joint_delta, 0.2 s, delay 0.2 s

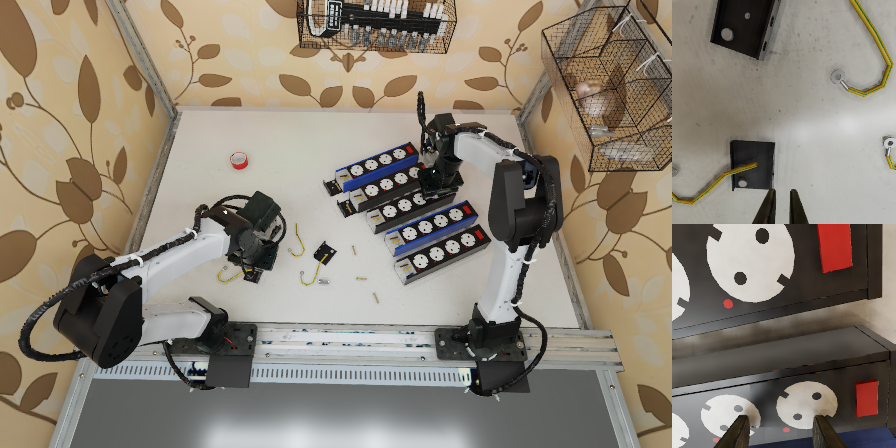R joints 11 114 85 -56 0 -3, 385 -229 59, 8 2 -100, 25 -97 0, 40. L joints -31 67 37 -49 -2 -18, 177 206 60, 16 -5 -99, -22 -98 1, 10. Camera -184 17 884, 50 1 -87, 2 -100 0

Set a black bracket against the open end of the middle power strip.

R496466500521495496499 L513460473488500540499
